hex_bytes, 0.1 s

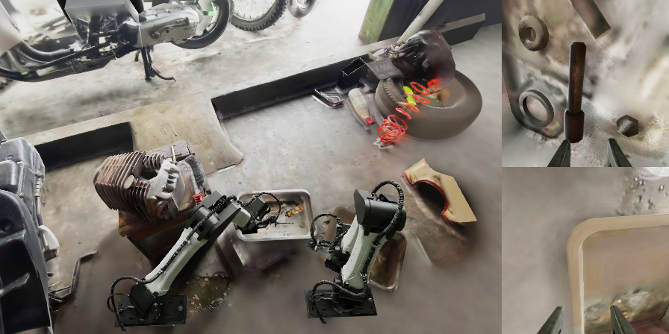R 327 1106 329, 12 97 23, 44 -26 86, 37. L -2 1188 517, 4 92 40, 9 39 -91, 29. Camera 865, 0 83 56, 100 0 0

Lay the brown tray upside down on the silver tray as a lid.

8087EF8258008008009828048077FE800800800AD8
